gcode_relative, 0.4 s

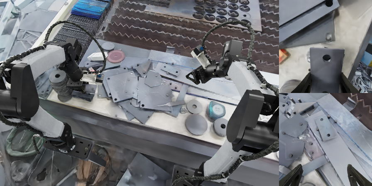R 436 -177 116, 33 54 -78, 80 -60 -8, 78. L 255 298 64, -1 -12 -99, -98 -19 3, 49. Camera -60 -54 753, 45 13 -88, 27 -96 0

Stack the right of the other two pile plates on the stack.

T1 G91 G1 X31.5 Y30.7 Z-55.9 A3.5 B-2.2 C11.9 S76.5
T2 G91 G1 X-3.8 Y10.1 Z-28.9 A-0.4 B0.4 C-0.8 S30.4
